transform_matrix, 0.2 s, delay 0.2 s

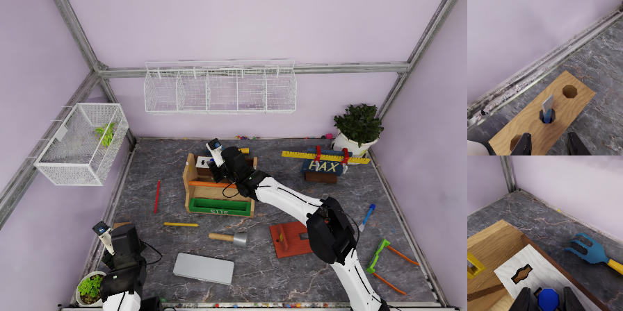R 493 153 164, 69 59 -42, 64 -76 0, 27. L 199 434 124, 52 61 -60, 77 -64 1, 29. Camera -60 60 872, 64 1 -77, 0 -100 -2
right matrix: 0.325 0.644 0.693 0.493 0.268 -0.765 0.586 0.153 0.907 -0.005 -0.421 0.164; gripper: 0.027
left matrix: 0.383 0.766 0.515 0.199 0.467 -0.642 0.608 0.434 0.797 0.007 -0.604 0.124; gripper: 0.029

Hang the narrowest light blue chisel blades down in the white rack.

right matrix: 0.327 0.644 0.691 0.476 0.270 -0.765 0.585 0.140 0.906 -0.005 -0.424 0.196; gripper: 0.026
left matrix: 0.383 0.766 0.516 0.199 0.467 -0.642 0.608 0.434 0.797 0.008 -0.603 0.124; gripper: 0.030
